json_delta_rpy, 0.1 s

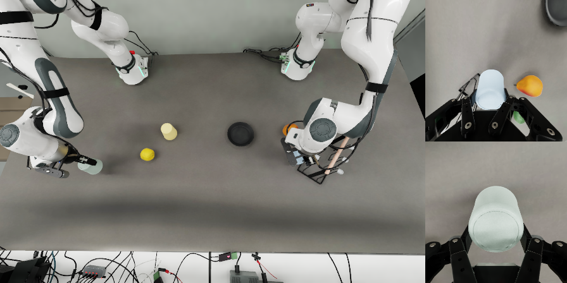R 600 -608 117, 0 0 -100, -25 -97 0, 68. L 565 428 113, -7 25 -96, -97 -26 0, 68. Camera 797 35 936, -34 -4 -94, 0 100 -4

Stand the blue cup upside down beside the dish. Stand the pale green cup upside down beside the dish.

{"right": {"position": {"x": -0.8, "y": 1.8, "z": 0.6}, "rotation": {"roll": 0.0, "pitch": 0.0, "yaw": -0.3}, "grip": 0.31}, "left": {"grip": 0.32}}
